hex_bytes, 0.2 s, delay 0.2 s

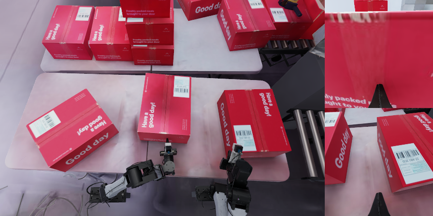R 342 964 202, 14 56 81, 98 1 -18, 0. L 38 1155 319, -6 -1 100, 100 0 6, 0. Camera 1248, 1 91 42, 100 -1 0

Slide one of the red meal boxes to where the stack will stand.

800800800800800800FFF8047E18148097FF7FEFFF
